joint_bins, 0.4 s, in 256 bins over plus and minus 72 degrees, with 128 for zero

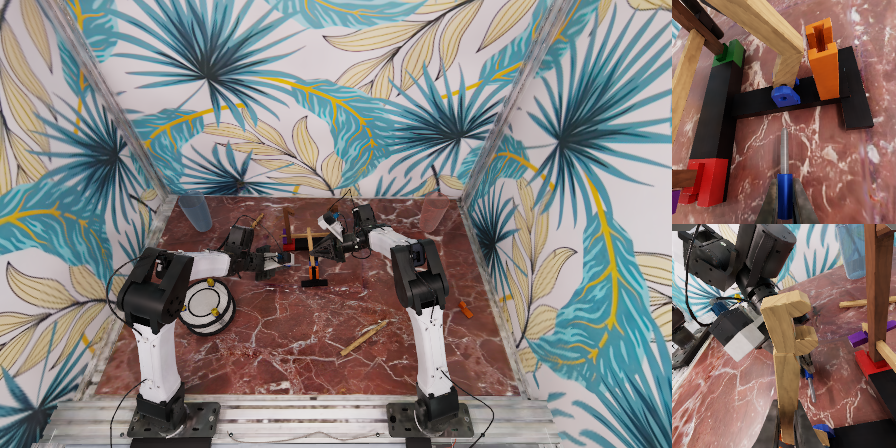R joints 16 133 94 -19 -74 -35, 427 -12 108, -14 96 -23, 93 4 -38, 11. L joints -15 118 65 1 38 68, 422 84 35, 30 -72 -63, -93 -6 -37, 10. Camera -110 -60 911, 63 -2 -78, 0 -100 2

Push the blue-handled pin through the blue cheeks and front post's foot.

127 129 124 138 125 132 0 128 128 128 128 128 128 0
